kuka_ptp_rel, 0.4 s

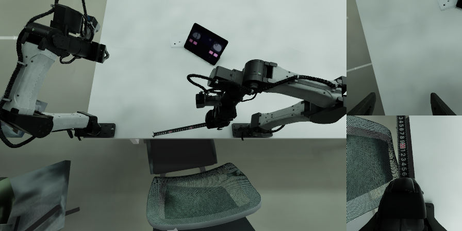R joints 75 73 76 -83 -21 -4, -1 -168 225, -31 25 -92, 93 -11 -35, 43. L joints -20 70 83 -73 -2 -2, 261 312 282, 49 -14 -86, -30 -95 -1, 76. Camera -205 2 856, 32 0 -95, 0 -100 0

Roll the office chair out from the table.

R: PTP_REL {A1 -7.71, A2 0.34, A3 1.59, A4 -4.06, A5 7.95, A6 -10.12}
R: GRIP(0.0)
L: PTP_REL {A1 -0.29, A2 0.11, A3 0.30, A4 -0.36, A5 -0.17, A6 0.21}
L: GRIP(75.4)
